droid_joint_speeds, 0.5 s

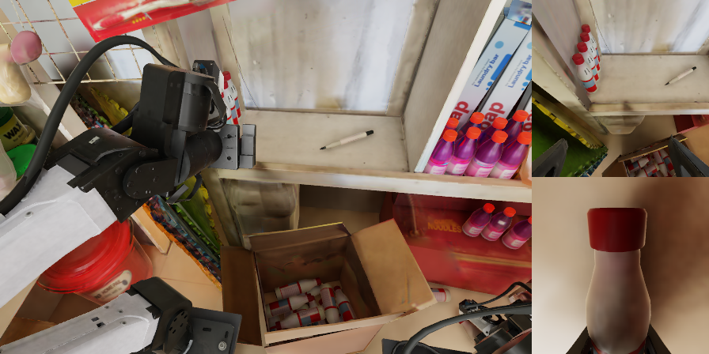R joints -53 201 110 2 1 -91, 196 -490 19, 1 -2 -100, 61 -79 2, 39. L joints -24 47 43 -33 -19 -12, 275 172 706, 84 0 -55, -1 -100 -1, 92. Camera -85 1 1038, 63 19 -75, 18 -98 -10

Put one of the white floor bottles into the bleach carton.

[0.19, -0.65, -0.96, 0.27, 0.01, 0.45, 0.69, 0.00, 0.00, 0.00, 0.00, 0.00, 0.00, 0.00]
